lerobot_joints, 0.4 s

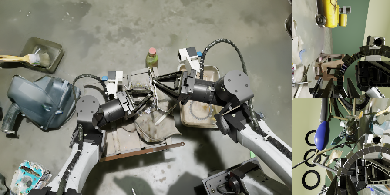R joints 6 72 37 36 -51 93, 340 -96 536, 55 83 1, -2 3 -100, 15. L joints -27 109 54 47 59 -84, 343 -74 435, 8 -99 -7, 1 -7 100, 23. Camera 160 10 1094, 26 -11 -96, -37 -93 1
{"right_j1.pos": 5.6, "right_j2.pos": 72.2, "right_j3.pos": 36.9, "right_j4.pos": 36.4, "right_j5.pos": -51.0, "right_j6.pos": 92.8, "right_grip.pos": 16, "left_j1.pos": -26.7, "left_j2.pos": 109.3, "left_j3.pos": 54.2, "left_j4.pos": 47.2, "left_j5.pos": 58.7, "left_j6.pos": -83.6, "left_grip.pos": 25}

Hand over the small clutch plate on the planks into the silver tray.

{"right_j1.pos": 2.6, "right_j2.pos": 70.4, "right_j3.pos": 35.5, "right_j4.pos": 35.7, "right_j5.pos": -53.9, "right_j6.pos": 92.7, "right_grip.pos": 0, "left_j1.pos": -25.3, "left_j2.pos": 108.2, "left_j3.pos": 53.2, "left_j4.pos": 46.5, "left_j5.pos": 59.8, "left_j6.pos": -83.3, "left_grip.pos": 25}
